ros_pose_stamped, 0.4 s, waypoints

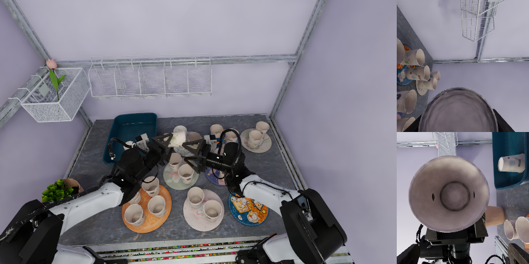R 330 -29 247, 41 91 -3, -3 -2 -100, 92. L 384 31 258, 77 -63 0, 0 -1 100, 59. Camera -63 -49 818, 65 -4 -76, -6 -100 0
right_pose: {position: {x: 0.3305, y: -0.0287, z: 0.2467}, orientation: {x: -0.699, y: 0.157, z: -0.137, w: 0.684}}
right_gripper: {position: 0.0916}
left_pose: {position: {x: 0.3844, y: 0.0311, z: 0.2578}, orientation: {x: 0.642, y: 0.300, z: 0.305, w: 0.636}}
left_gripper: {position: 0.0586}

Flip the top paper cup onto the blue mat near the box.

right_pose: {position: {x: 0.3351, y: -0.0273, z: 0.2557}, orientation: {x: -0.690, y: 0.149, z: -0.146, w: 0.693}}
right_gripper: {position: 0.0917}
left_pose: {position: {x: 0.3807, y: 0.0286, z: 0.2565}, orientation: {x: 0.641, y: 0.298, z: 0.295, w: 0.643}}
left_gripper: {position: 0.0473}
